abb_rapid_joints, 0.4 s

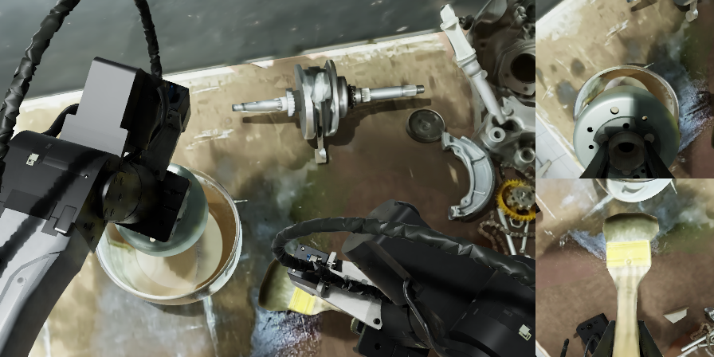R joints 44 56 57 -74 -5 -17, 124 -88 180, 14 26 -96, 88 -47 0, 21. L joints -20 78 71 -67 2 5, 263 126 184, 25 -12 -96, -43 -90 0, 32. Camera 51 19 822, 33 -2 -94, -7 -100 0
T_ROB_R: MoveAbsJ [44.5,56.4,56.5,-73.6,-5.1,-17.1], vmax, fine, tool0;
T_ROB_R: g_MoveTo 20.8;
T_ROB_L: MoveAbsJ [-20.4,78.3,70.6,-66.7,1.5,4.5], vmax, fine, tool0;
T_ROB_L: g_MoveTo 32.3;

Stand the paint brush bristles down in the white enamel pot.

T_ROB_R: MoveAbsJ [44.1,56.8,57.5,-71.9,-6.3,-17.2], vmax, fine, tool0;
T_ROB_R: g_MoveTo 0.0;
T_ROB_L: MoveAbsJ [-20.4,78.9,70.5,-66.1,1.5,4.4], vmax, fine, tool0;
T_ROB_L: g_MoveTo 0.0;
